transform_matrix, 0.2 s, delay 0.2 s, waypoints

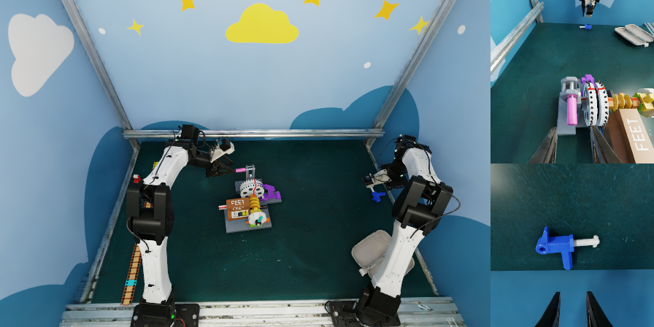R 443 -532 69, 8 -19 -98, 100 8 6, 27. L 454 109 186, 11 -86 -50, -99 -12 0, 34. Camera -112 78 906, 63 -3 -78, -2 -100 2
right matrix: -0.062 0.995 0.077 0.443 0.979 0.075 -0.188 -0.532 -0.192 0.064 -0.979 0.069; gripper: 0.027
left matrix: 0.057 -0.993 0.107 0.454 -0.498 -0.121 -0.858 0.109 0.865 -0.005 -0.502 0.186; gripper: 0.034

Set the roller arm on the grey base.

right matrix: -0.071 0.996 0.054 0.439 0.981 0.080 -0.179 -0.530 -0.182 0.040 -0.982 0.064
left matrix: 0.054 -0.993 0.104 0.454 -0.496 -0.117 -0.860 0.109 0.866 -0.005 -0.499 0.186
